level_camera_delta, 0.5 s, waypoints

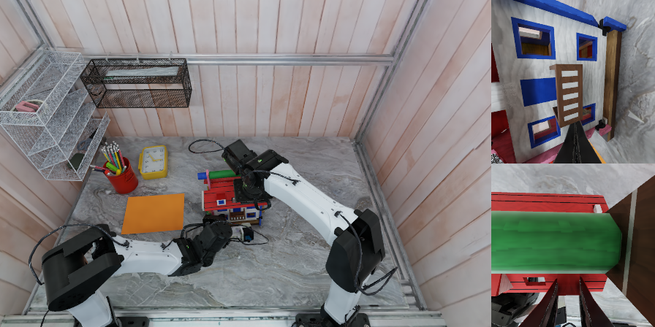R 17 687 440, -4 94 34, 99 0 11, 26. L -76 788 423, 19 46 87, 3 88 -48, 2. Camera 877, 0 77 64, 100 0 0

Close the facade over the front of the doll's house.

R498506505525501504489 L500500500500500500499
